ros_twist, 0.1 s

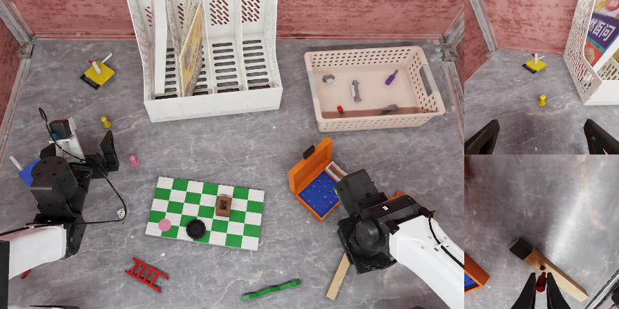R 171 -246 40, 1 -4 -100, -96 -29 0, 11. L 388 316 105, 95 7 -32, 9 -99 5, 94. Camera 12 -6 847, 42 1 -91, 2 -100 -1

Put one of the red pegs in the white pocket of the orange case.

right_twist: {linear: {x: 0.000, y: 0.000, z: 0.000}, angular: {x: 0.00, y: 0.00, z: 0.00}}
right_gripper: {position: 0.000}
left_twist: {linear: {x: 0.000, y: 0.000, z: 0.000}, angular: {x: 0.00, y: 0.00, z: 0.00}}
left_gripper: {position: 0.094}
